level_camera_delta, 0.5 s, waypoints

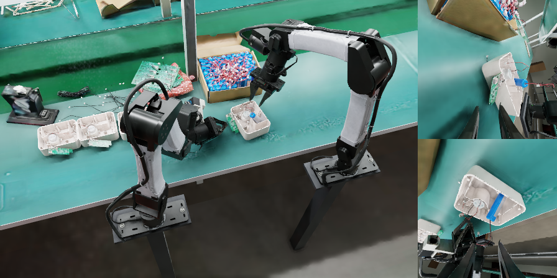R 154 877 767, -31 92 -26, 83 12 -55, 29. L 43 965 727, 70 43 57, 60 -79 -14, 24. Camera 1004, 0 82 57, 100 0 0

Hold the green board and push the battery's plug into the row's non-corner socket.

R490495502520452501501 L514501505503501501499
